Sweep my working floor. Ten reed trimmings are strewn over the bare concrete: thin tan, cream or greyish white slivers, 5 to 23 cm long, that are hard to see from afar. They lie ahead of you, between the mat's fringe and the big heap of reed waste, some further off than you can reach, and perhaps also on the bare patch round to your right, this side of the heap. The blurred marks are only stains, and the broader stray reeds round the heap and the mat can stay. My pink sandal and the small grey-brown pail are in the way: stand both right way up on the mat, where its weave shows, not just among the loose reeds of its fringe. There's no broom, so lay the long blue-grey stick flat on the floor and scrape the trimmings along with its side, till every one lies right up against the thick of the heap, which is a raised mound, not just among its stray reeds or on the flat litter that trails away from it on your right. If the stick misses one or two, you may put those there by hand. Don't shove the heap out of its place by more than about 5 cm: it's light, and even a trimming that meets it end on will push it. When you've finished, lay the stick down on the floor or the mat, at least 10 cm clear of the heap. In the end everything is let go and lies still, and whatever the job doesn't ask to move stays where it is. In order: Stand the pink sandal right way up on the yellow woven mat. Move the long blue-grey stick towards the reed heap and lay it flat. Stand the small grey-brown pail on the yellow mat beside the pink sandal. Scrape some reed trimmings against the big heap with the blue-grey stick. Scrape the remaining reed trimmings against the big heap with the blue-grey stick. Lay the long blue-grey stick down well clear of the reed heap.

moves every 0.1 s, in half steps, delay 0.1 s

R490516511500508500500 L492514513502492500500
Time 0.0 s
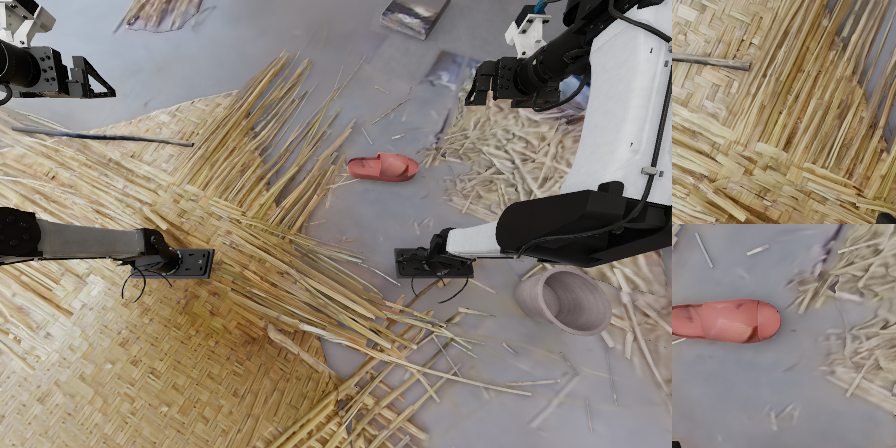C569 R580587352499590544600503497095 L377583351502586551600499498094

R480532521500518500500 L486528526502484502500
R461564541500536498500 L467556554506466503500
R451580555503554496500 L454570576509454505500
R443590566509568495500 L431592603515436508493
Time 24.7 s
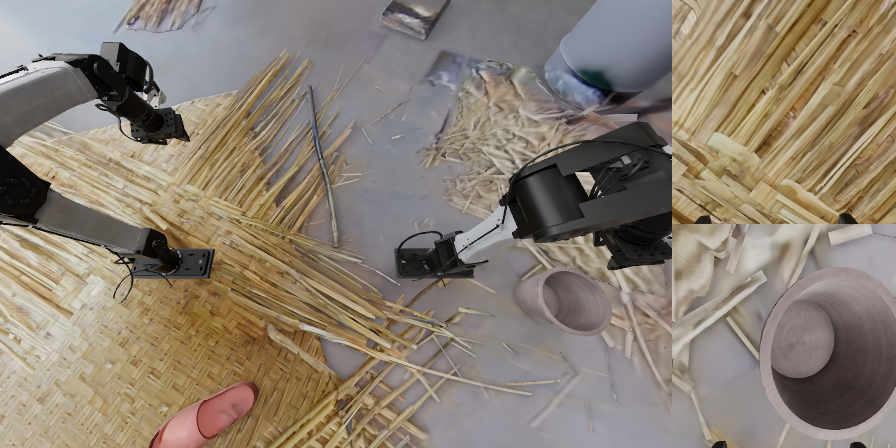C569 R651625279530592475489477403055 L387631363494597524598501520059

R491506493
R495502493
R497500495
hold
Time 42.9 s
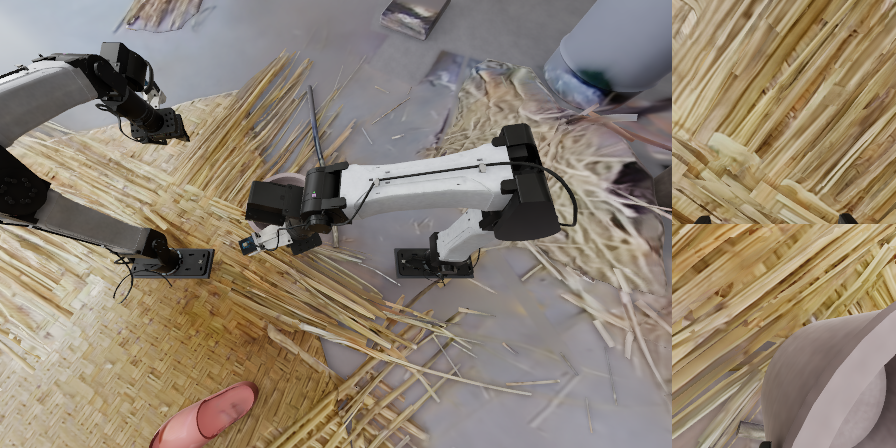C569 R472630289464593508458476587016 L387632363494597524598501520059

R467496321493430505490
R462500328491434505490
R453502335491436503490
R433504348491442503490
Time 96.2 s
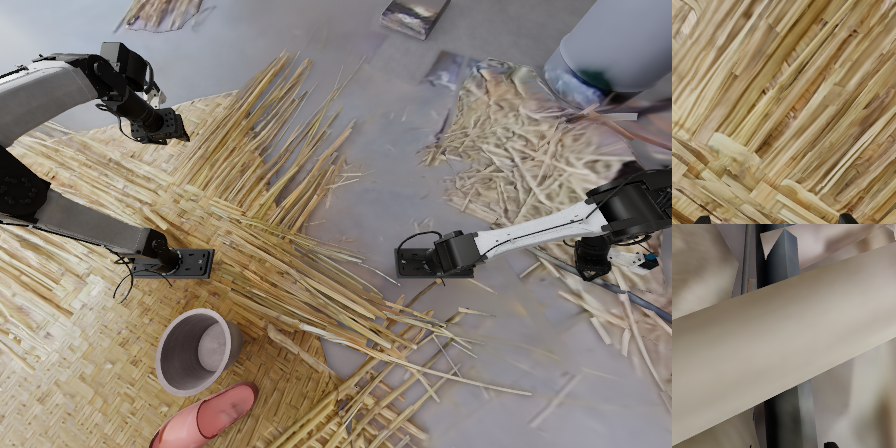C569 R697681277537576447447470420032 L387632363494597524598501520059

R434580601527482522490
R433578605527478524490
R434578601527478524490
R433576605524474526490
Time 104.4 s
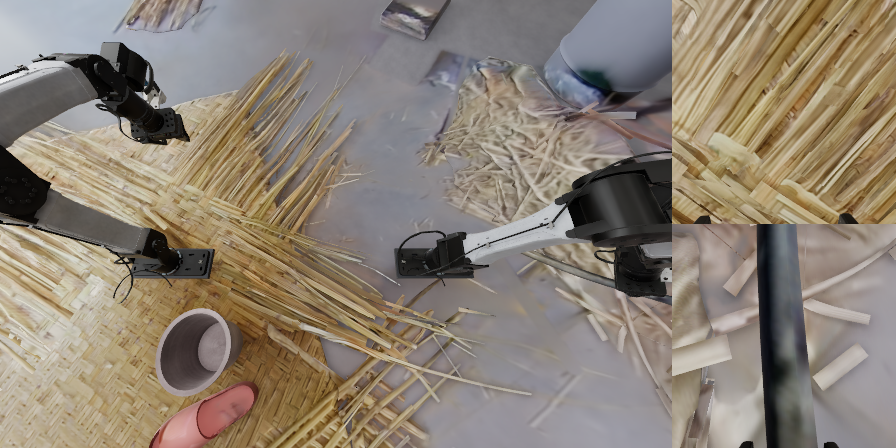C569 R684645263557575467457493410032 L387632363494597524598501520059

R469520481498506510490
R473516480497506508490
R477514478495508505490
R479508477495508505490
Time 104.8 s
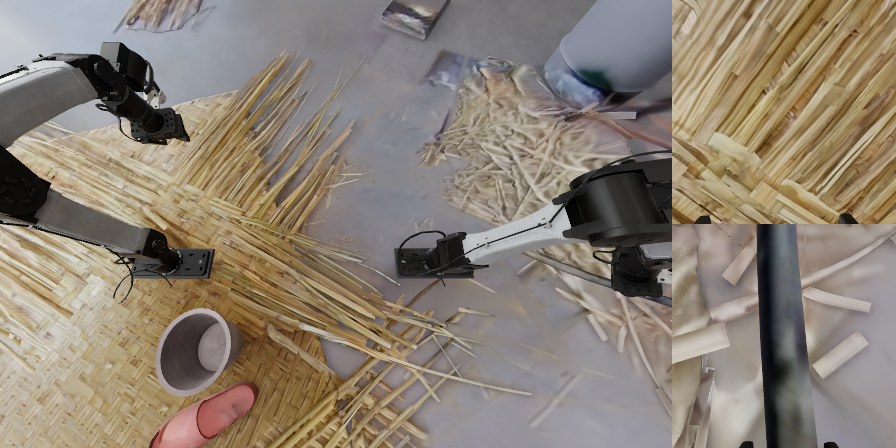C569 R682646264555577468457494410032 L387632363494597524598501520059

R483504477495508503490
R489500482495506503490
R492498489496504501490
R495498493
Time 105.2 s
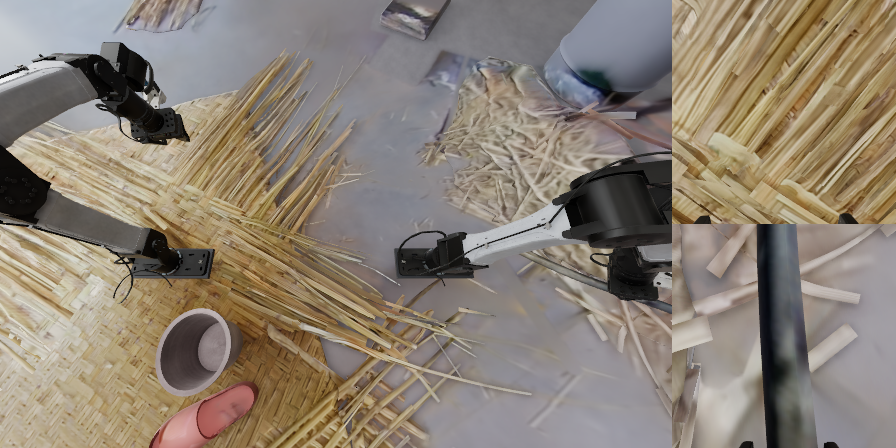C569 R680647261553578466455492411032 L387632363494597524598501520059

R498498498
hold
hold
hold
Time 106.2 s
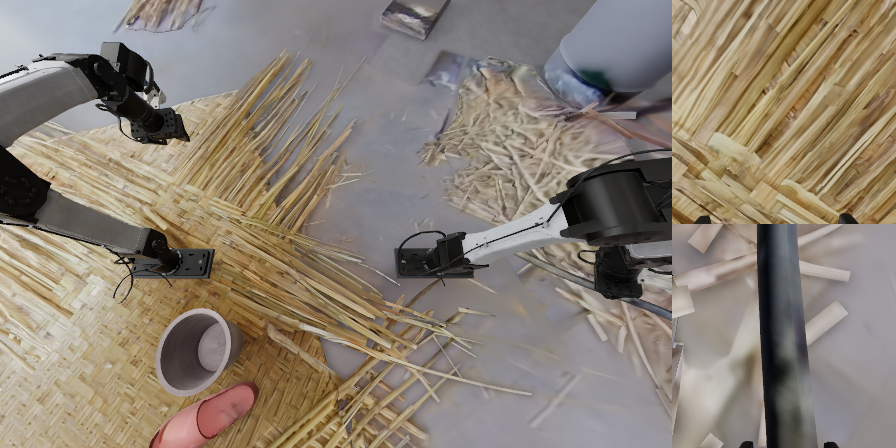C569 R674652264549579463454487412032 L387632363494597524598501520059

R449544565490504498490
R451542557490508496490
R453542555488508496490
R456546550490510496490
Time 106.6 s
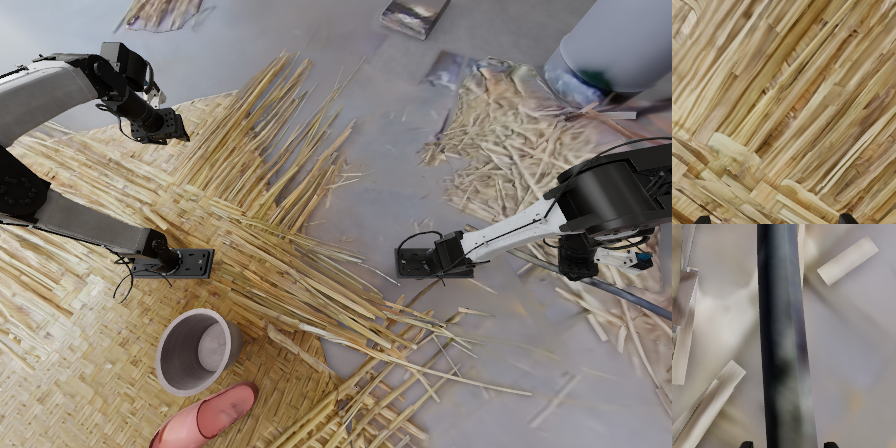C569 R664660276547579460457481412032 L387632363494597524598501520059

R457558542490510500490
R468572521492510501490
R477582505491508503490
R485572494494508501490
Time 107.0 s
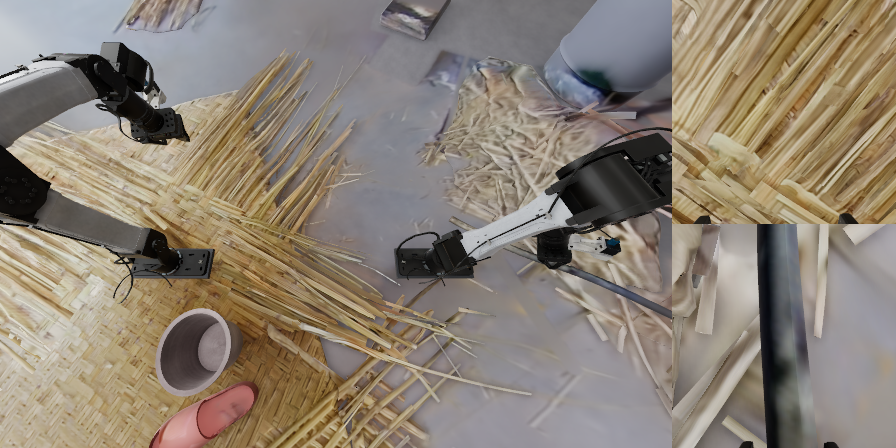C569 R659668283547578458456479413032 L387632363494597524598501520059

R493558495494506499490
R499544496494504497490
R498542498
R492542497
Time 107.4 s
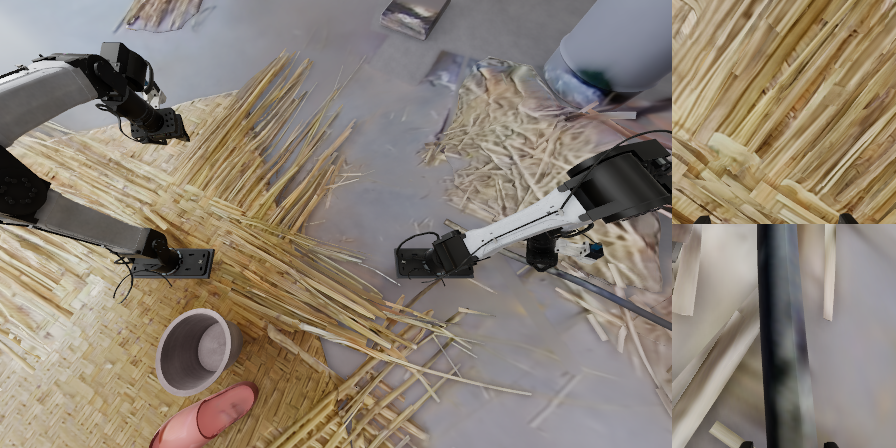C569 R658675283546577456453479414032 L387632363494597524598501520059

R488544496495502503490
R486536496495500505490
R486528496495500505490
R484522496493500505490
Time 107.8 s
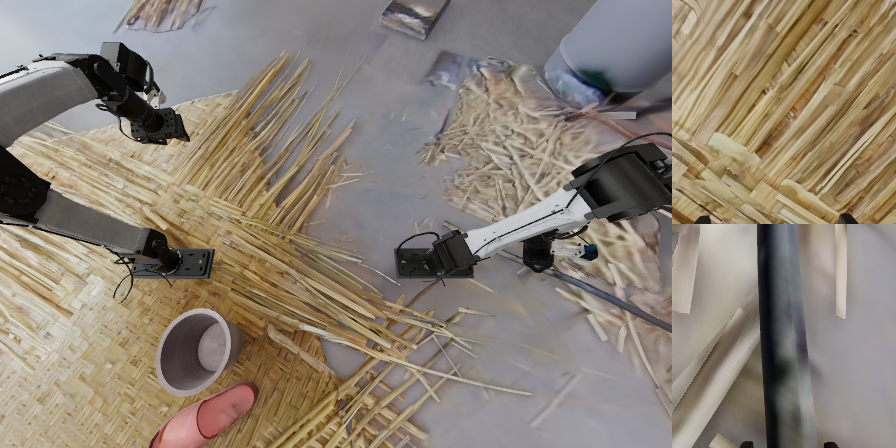C569 R659678283547577456453480414032 L387632363494597524598501520059

R484522496493500505490
R483522495493500507490
R481520495495500507490
R488510496495500505490
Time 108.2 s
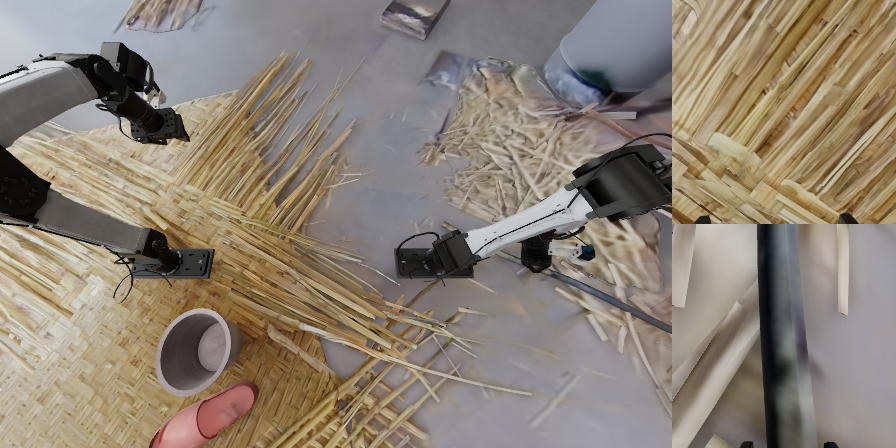C569 R658680283547576455453479414032 L387632363494597524598501520059

R494504497
R494504499
R496502499
hold
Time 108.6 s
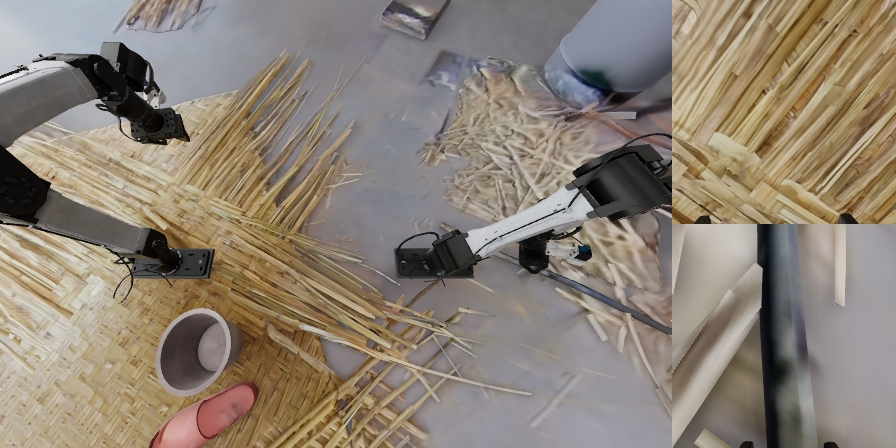C569 R658681282546576454453477415032 L387632363494597524598501520059

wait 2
R498502500502500502519
R498502500502500502519
R498502500502500502517
hold
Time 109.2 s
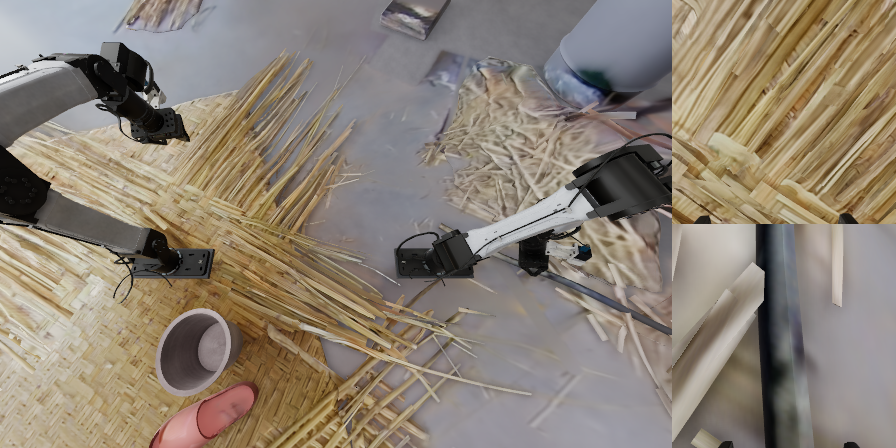C569 R657681282546576453453476415050 L387632363494597524598501520059

hold
hold
R501502504507502507500
R501504504512504516500
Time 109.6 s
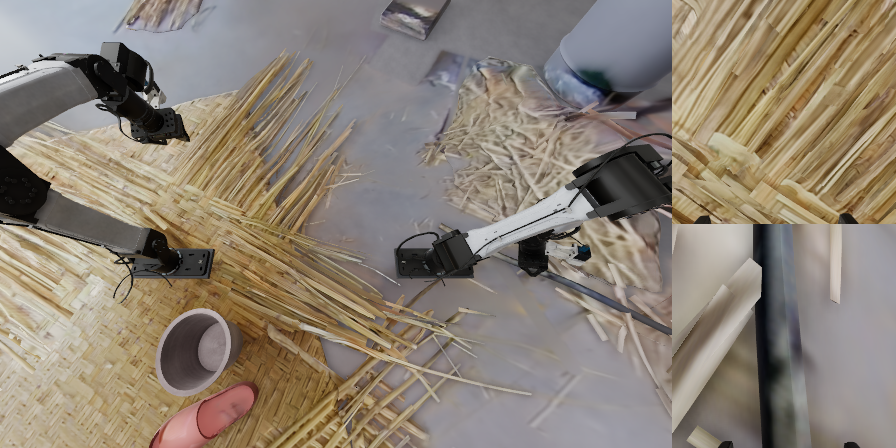C569 R657681282545576453453475415050 L387632363494597524598501520059

R501504508517506523500
R495506503518506527500
R488508502515504523500
R483510503512502516500
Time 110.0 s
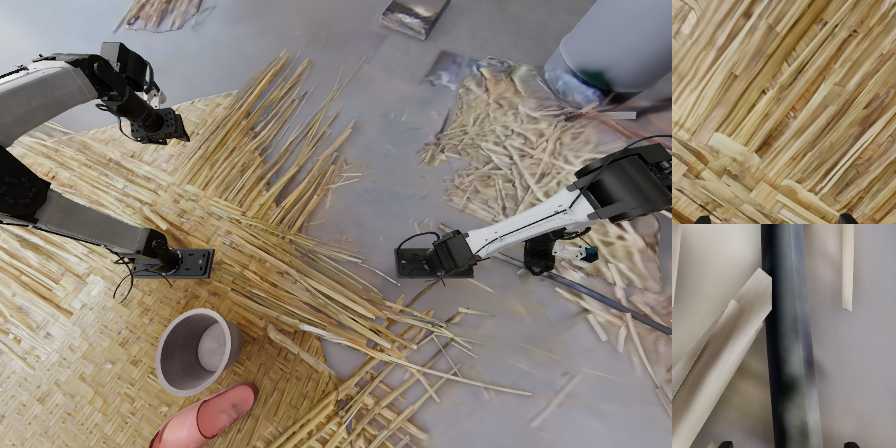C569 R659681283538582456452476415050 L387632363494597524598501520059

R483508505508500511500
R491504505507500505500
R497502504506500503500
R499500504
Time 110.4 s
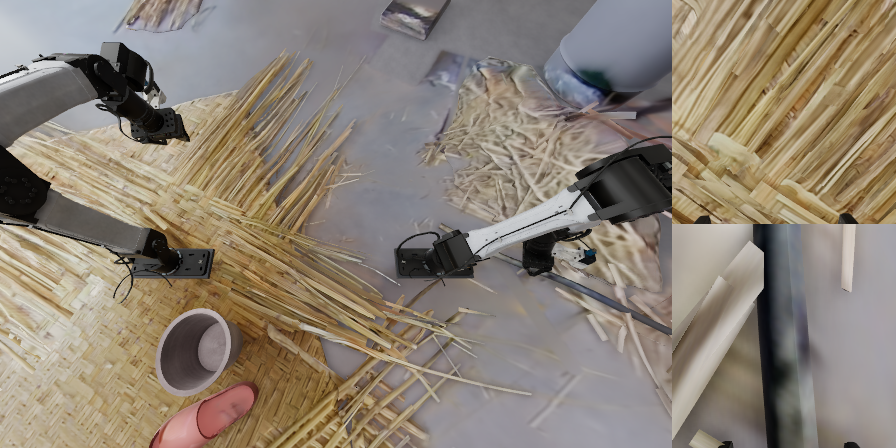C569 R657682283533584457453475415050 L387632363494597524598501520059

R499500504
R499500504
R499500504
R499500504
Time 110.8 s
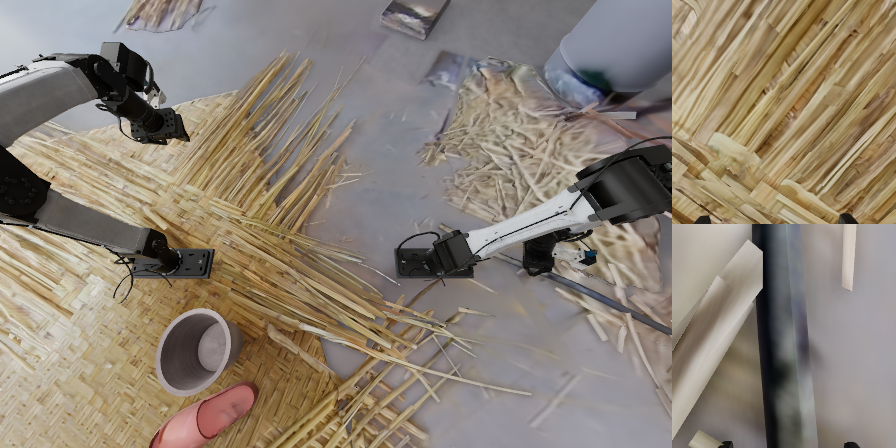C569 R657682283532585458453476415050 L387632363494597524598501520059

hold
hold
R500500502500500500460
R500500502500500500460
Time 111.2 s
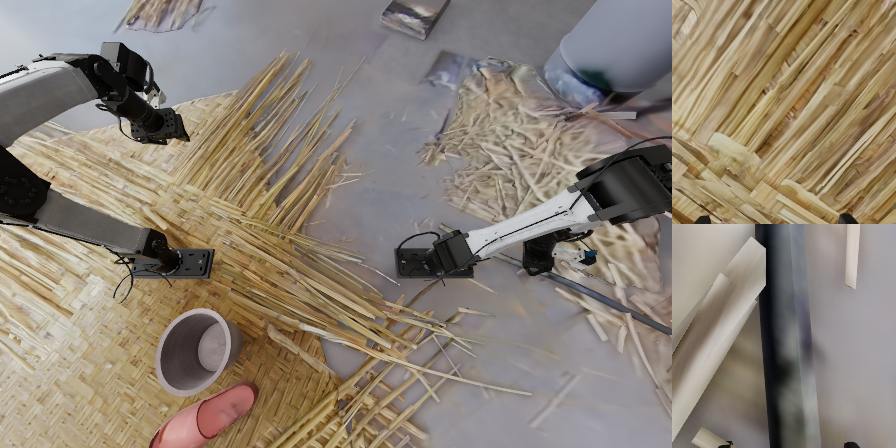C569 R657682283532585459453477415041 L387632363494597524598501520059

R502498500498500498469
R502498500498500498469
R502498500498500498469
hold
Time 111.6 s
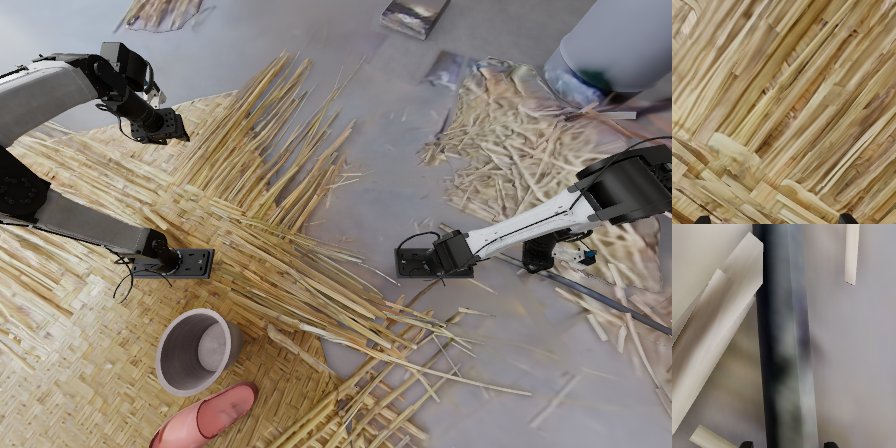C569 R656682283532586459453477415032 L387632363494597524598501520059

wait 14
R502502498
hold
R502502500
R504502503500498500490
R504502511
R507506517500494500490
R510508526500490500490
R513512532500488500490
R513516534500488500490
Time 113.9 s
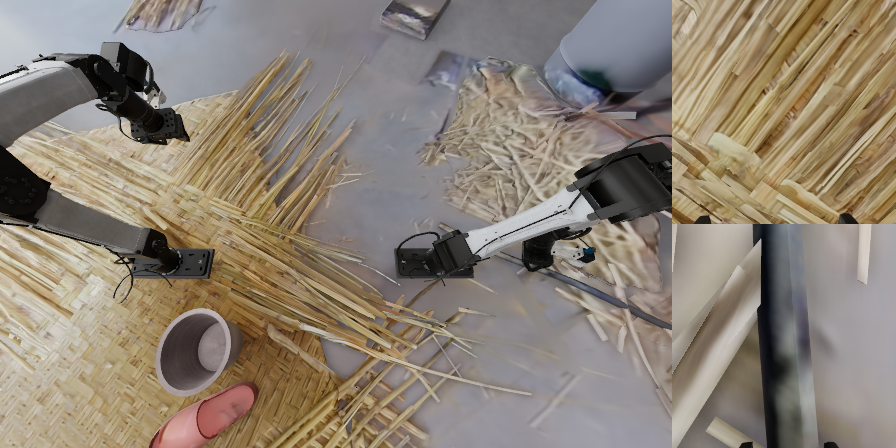C569 R657682285533585460455477414032 L387632363494597524598501520059

R515518537500488502490
R514520543502488502490
R516520551504486503490
R517518557508484503490
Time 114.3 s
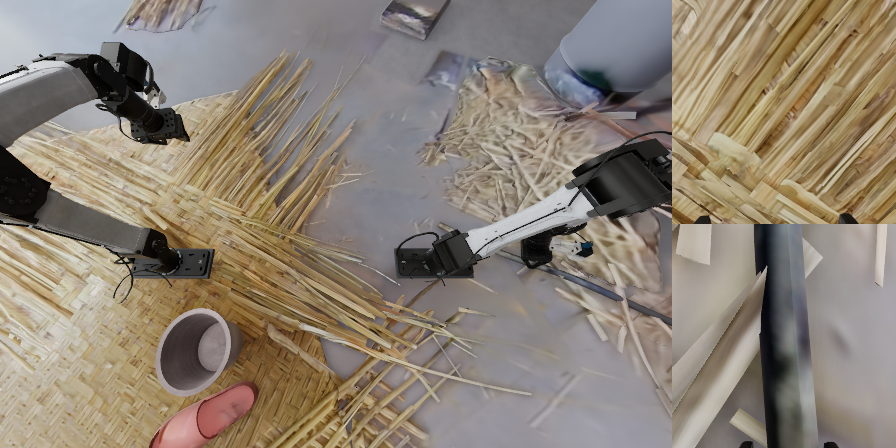C569 R657682287535583457458473413032 L387632363494597524598501520059

R517518561510482504490
R515518561512482504490
R511522558511482506490
R509524556509484505490
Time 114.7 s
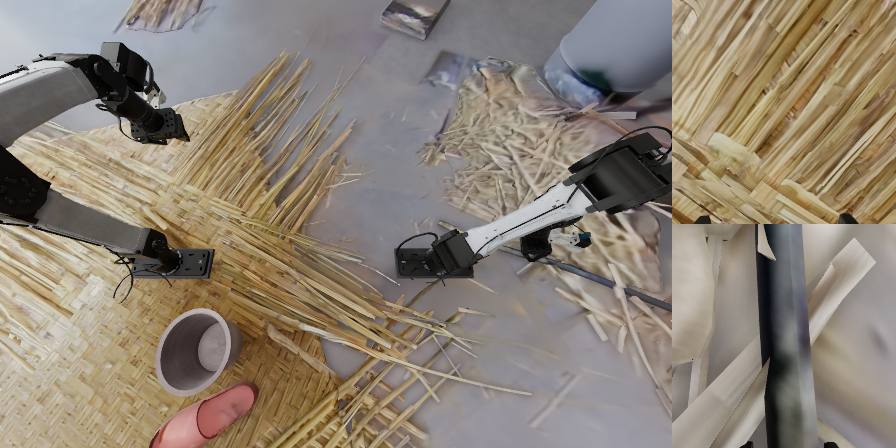C569 R659682293539583460463474411032 L387632363494597524598501520059

R507524556507484507490
R506524550509486507490
R504524551511484508490
R502522549511486508490
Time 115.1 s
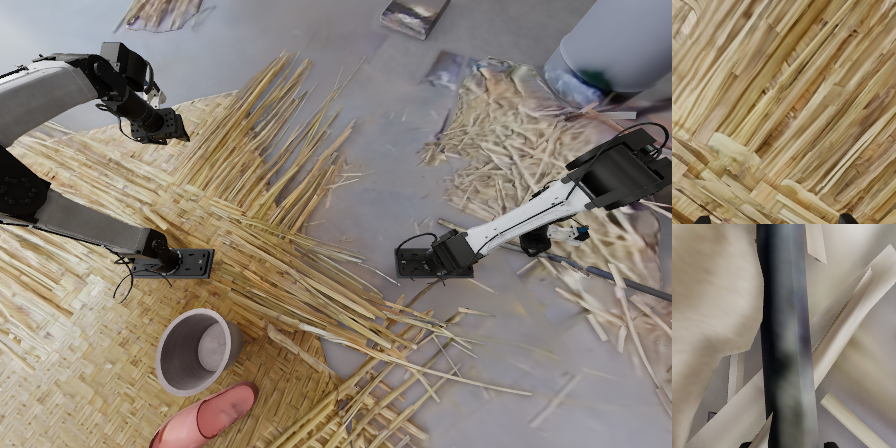C569 R660682297541582460466473410032 L387632363494597524598501520059

R502526549511484508490
R501526545509486507490
R501526543509486509490
R501526549511486510490
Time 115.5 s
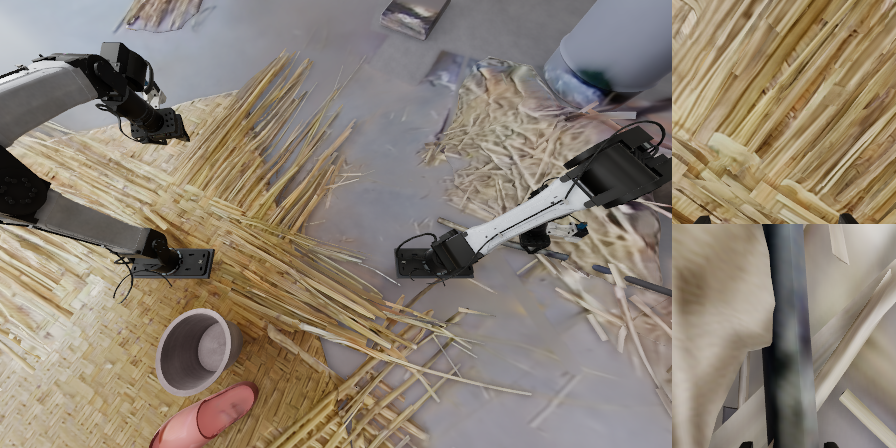C569 R660682299542582461468474409032 L387632363494597524598501520059

R500526551511484510490
R500526551511484510490
R502524553513484510490
R502526553513484510490
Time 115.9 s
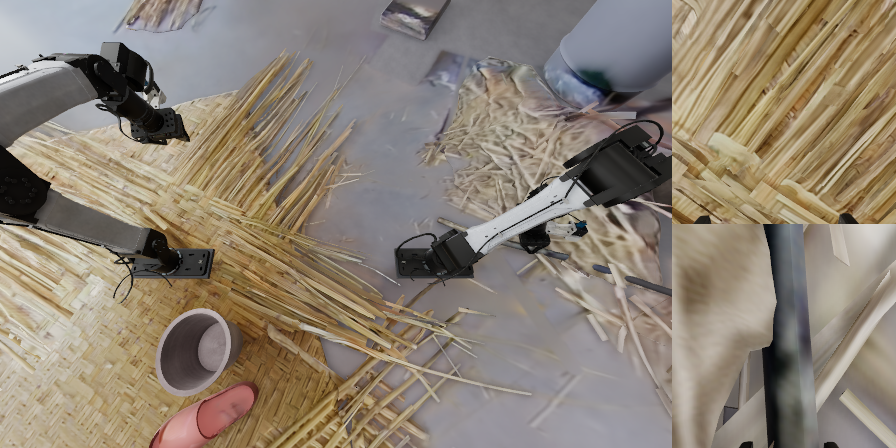C569 R660682299542581459468472410032 L387632363494597524598501520059

R502526553515484508490
R502526553515484508490
R502526553517484509490
R502526553517484509490
R502526551517484509490
R500500500500500500490
hold
R499502504
R499502504
R499502504
R499502504
R499502504
R499502504
R499502504
R499502504
R499502504
R499502504
R499502504
R499502504
R499502504
R499502504
R499502504
R499502504
R499502504
R499502504
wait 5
R501502504
R503502507
R504504513500496500490
R505506517500494500490
R505506517500494500490
R509510522500492500490
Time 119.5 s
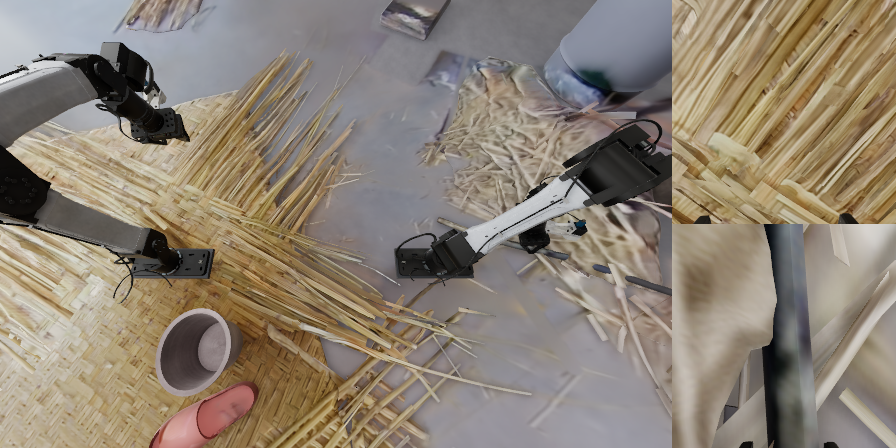C569 R660682299542580459468470410032 L387632363494597524598501520059

R510512528502490500490
R510514528502490500490
R510512530502490500490
R511512532504490501490
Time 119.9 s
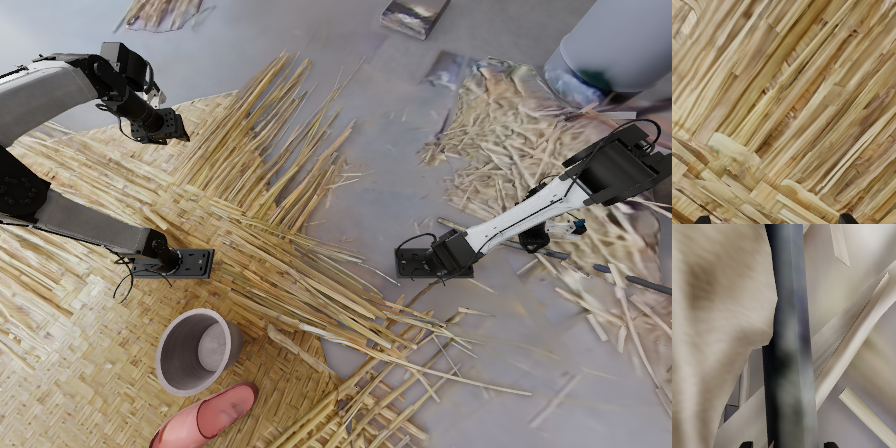C569 R660682299543580458469469410032 L387632363494597524598501520059

R511512532504490501490
R511512532506490501490
R511512530506490501490
R511512530506490501490
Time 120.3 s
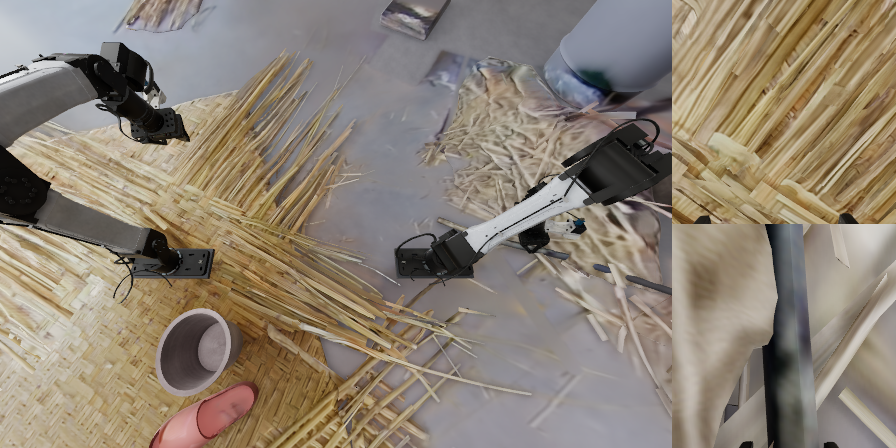C569 R660682299543579457469468411032 L387632363494597524598501520059

R511512530508490501490
R511510530508492501490
R500500500500500500490
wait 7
R494486487500502500490
R490472472500506500490
R481452453500510502490
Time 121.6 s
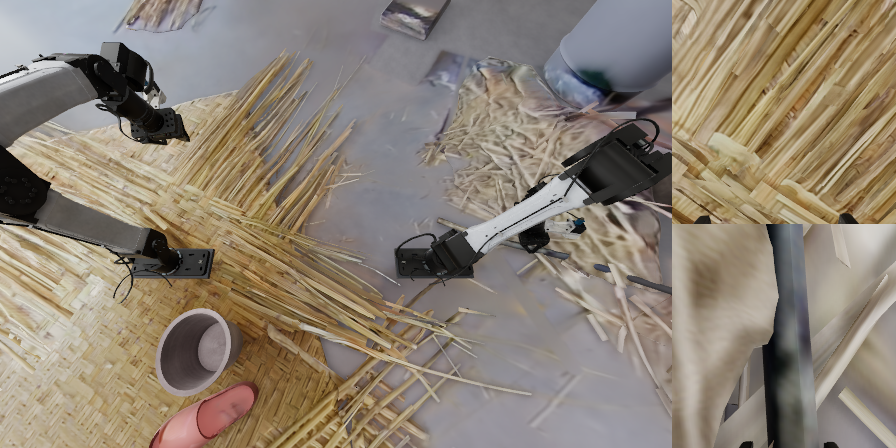C569 R660681299543580457470468410032 L387632363494597524598501520059

R474436431498516502490
R459412425492516501490
R447394425490514500490
R429378463492504501490
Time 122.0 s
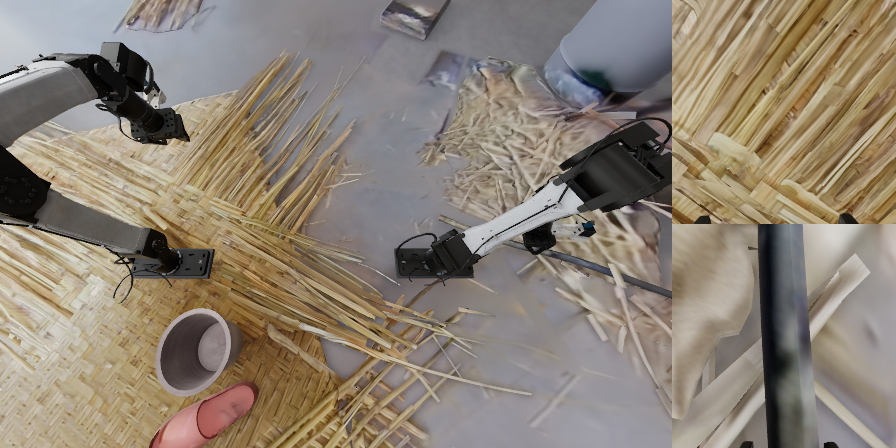C569 R656673296542582461468473409032 L387632363494597524598501520059

R416370493494496499490
R405372512494490499490
R396378520493486503490
R399388527493486505490
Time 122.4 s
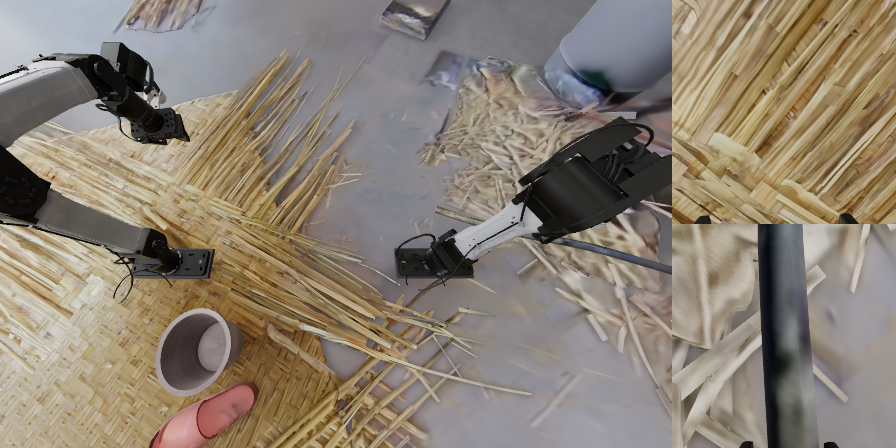C569 R646651301548582469474480406032 L387632363494597524598501520059

R406394532491484507490
R428402558490478502490
R449406579490474498490
R459422593488472496490
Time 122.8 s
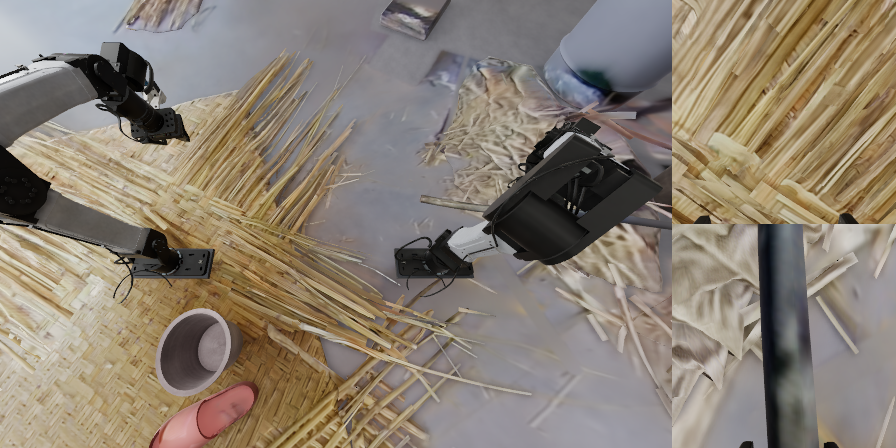C569 R632636315551584481493482402032 L387632363494597524598501520059

R466436598488472496490
R460448599486472496490
R456452598487470494490
R444450597489470490490
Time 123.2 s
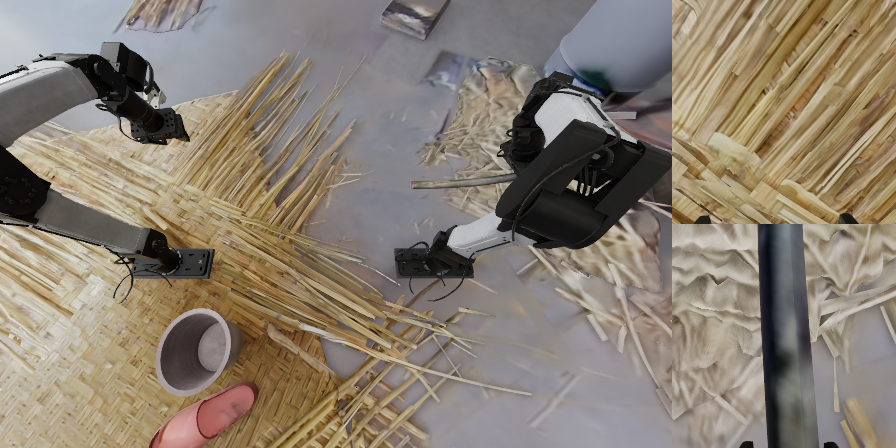C569 R623628338553585494517482403032 L387632363494597524598501520059

R437450593490470488490
R430458588492468489490
R430466586492468487490
R430480586492464487490
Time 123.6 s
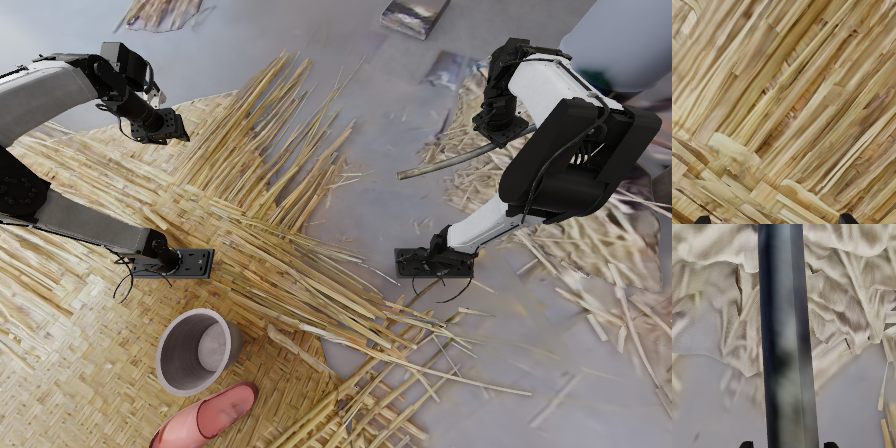C569 R607623359552585507541482411032 L387632363494597524598501520059

R429490590492462487490
R429504594494458487490
R430514600498454488490
R425522602500450486490
